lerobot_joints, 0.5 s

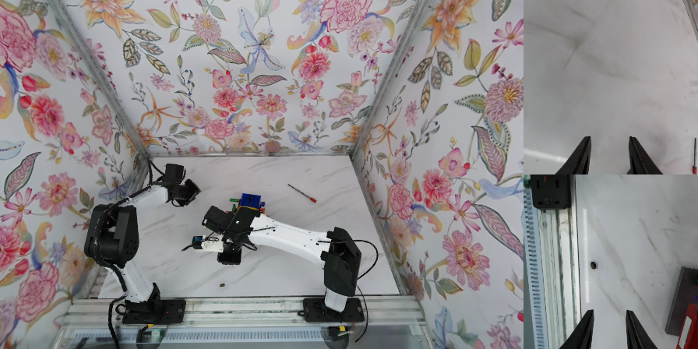R joints 65 100 88 -62 -11 -22, 134 57 164, -6 31 -95, 100 -1 -7, 31. L joints -6 105 69 -22 10 -52, 442 229 83, 50 -23 -84, 54 -67 50, 37. Camera -120 -61 901, 64 0 -77, -1 -100 0
{"right_j1.pos": 64.6, "right_j2.pos": 100.2, "right_j3.pos": 87.8, "right_j4.pos": -62.2, "right_j5.pos": -10.8, "right_j6.pos": -22.4, "right_grip.pos": 34, "left_j1.pos": -5.8, "left_j2.pos": 105.2, "left_j3.pos": 68.8, "left_j4.pos": -21.8, "left_j5.pos": 10.4, "left_j6.pos": -51.6, "left_grip.pos": 40}

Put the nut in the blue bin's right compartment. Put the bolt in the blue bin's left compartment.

{"right_j1.pos": 71.4, "right_j2.pos": 104.4, "right_j3.pos": 78.1, "right_j4.pos": -49.6, "right_j5.pos": -7.5, "right_j6.pos": -25.7, "right_grip.pos": 34, "left_j1.pos": -4.5, "left_j2.pos": 108.9, "left_j3.pos": 67.8, "left_j4.pos": -11.0, "left_j5.pos": -0.4, "left_j6.pos": -40.1, "left_grip.pos": 40}
